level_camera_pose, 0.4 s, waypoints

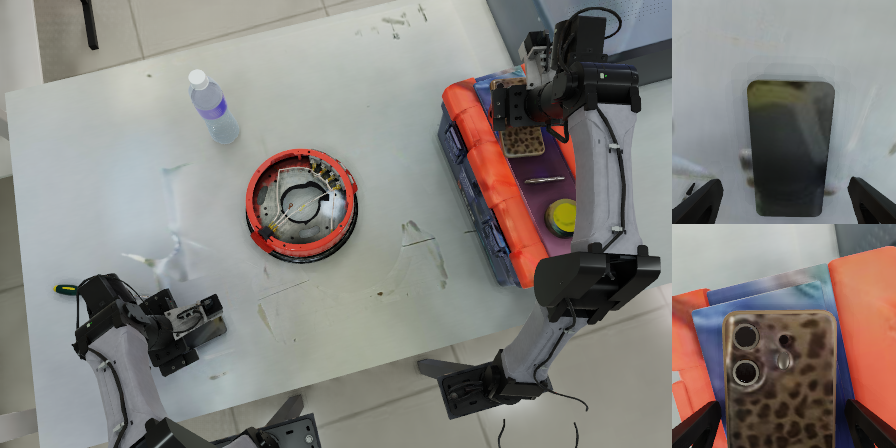R 325 748 401, -3 93 36, 100 0 8, 92. L -292 902 24, 13 99 6, 46 -1 -89, 92. Camera 949, 0 97 25, 100 0 0
R581687350497593536600500508092 L427725256513599506546499411092

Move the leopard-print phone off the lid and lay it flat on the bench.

R581687349497594534600500509092 L428726256515599505546498411092
